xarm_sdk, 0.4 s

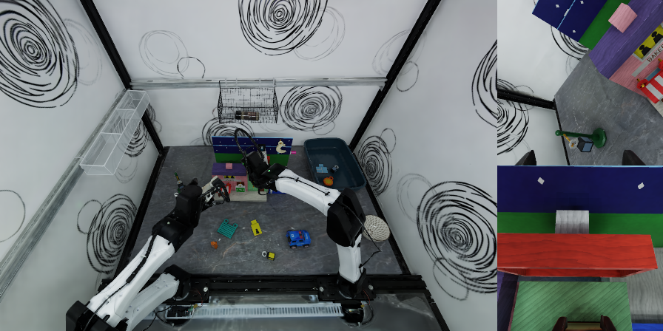R 430 -2 191, 76 -4 -64, -4 -100 2, 24. L 304 237 248, 92 3 -39, -30 -58 -76, 59. Camera -128 55 890, 64 0 -77, -1 -100 0
right.set_servo_cartesian([430.5, -2.5, 191.2, 178.6, -49.8, -1.0])
right.set_gripper_position(225)
left.set_servo_cartesian([304.2, 237.2, 247.7, -117.1, -31.6, -72.9])
left.set_gripper_position(561)

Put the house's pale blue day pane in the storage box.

right.set_servo_cartesian([427.1, -4.8, 218.7, 180.6, -50.6, -2.5])
right.set_gripper_position(198)
left.set_servo_cartesian([304.2, 237.3, 247.5, -117.2, -31.6, -72.9])
left.set_gripper_position(572)
